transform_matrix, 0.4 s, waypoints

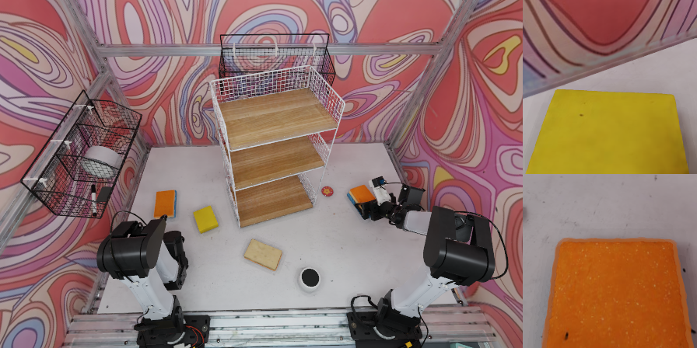R 401 -358 34, 73 26 -63, 34 -94 -1, 90. L 237 452 12, 42 83 -36, 89 -46 -1, 91. Camera -107 51 857, 62 -1 -78, -2 -100 0
right matrix: 0.600 0.335 0.727 0.401 0.207 -0.942 0.264 -0.358 0.773 -0.008 -0.634 0.034; gripper: 0.090
left matrix: 0.174 0.889 0.424 0.237 0.315 -0.458 0.832 0.452 0.933 -0.011 -0.359 0.012; gripper: 0.091

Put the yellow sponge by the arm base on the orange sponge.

right matrix: 0.434 0.328 0.839 0.389 0.146 -0.944 0.294 -0.359 0.889 -0.005 -0.458 0.081; gripper: 0.091
left matrix: 0.182 0.878 0.442 0.242 0.318 -0.479 0.819 0.450 0.930 -0.009 -0.366 0.011; gripper: 0.051
